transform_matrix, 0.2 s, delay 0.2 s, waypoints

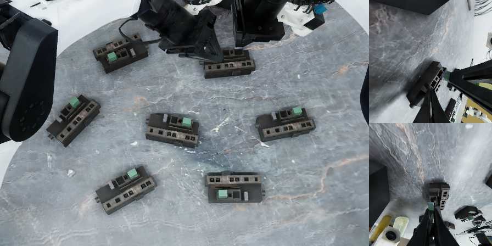R 410 -106 67, -1 23 -97, -100 -9 0, 10. L 394 -65 35, -14 -69 -71, -37 -63 68, 0. Camera -5 -1 701, 37 -1 -93, 0 -100 1
right matrix: 0.084 -0.996 -0.015 0.410 -0.970 -0.085 0.226 -0.106 -0.226 -0.004 -0.974 0.067; gripper: 0.010
left matrix: 0.920 -0.368 -0.137 0.394 -0.355 -0.631 -0.690 -0.065 0.167 0.683 -0.711 0.035; gripper: 0.000

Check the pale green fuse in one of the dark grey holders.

right matrix: 0.133 -0.978 0.163 0.407 -0.947 -0.077 0.313 -0.108 -0.293 -0.196 -0.936 0.153; gripper: 0.002
left matrix: 0.927 -0.338 -0.162 0.385 -0.361 -0.687 -0.631 -0.055 0.103 0.643 -0.759 0.009
